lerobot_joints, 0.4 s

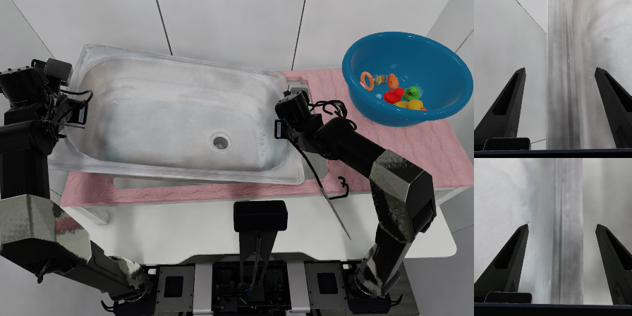R joints 37 106 -95 35 -23 27, 384 -123 197, 75 6 -66, 3 -100 -5, 65. L joints 13 93 -110 45 3 28, 371 426 336, 83 27 -49, 3 -90 -44, 67. Camera -85 18 804, 51 1 -86, -2 -100 -3
{"right_j1.pos": 37.2, "right_j2.pos": 106.1, "right_j3.pos": -95.2, "right_j4.pos": 35.1, "right_j5.pos": -23.5, "right_j6.pos": 27.2, "right_grip.pos": 67, "left_j1.pos": 13.1, "left_j2.pos": 93.3, "left_j3.pos": -110.1, "left_j4.pos": 45.4, "left_j5.pos": 3.4, "left_j6.pos": 27.7, "left_grip.pos": 69}

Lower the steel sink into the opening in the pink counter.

{"right_j1.pos": 36.4, "right_j2.pos": 107.2, "right_j3.pos": -95.5, "right_j4.pos": 34.5, "right_j5.pos": -23.3, "right_j6.pos": 26.6, "right_grip.pos": 68, "left_j1.pos": 13.2, "left_j2.pos": 93.9, "left_j3.pos": -109.2, "left_j4.pos": 44.2, "left_j5.pos": 3.3, "left_j6.pos": 27.8, "left_grip.pos": 68}
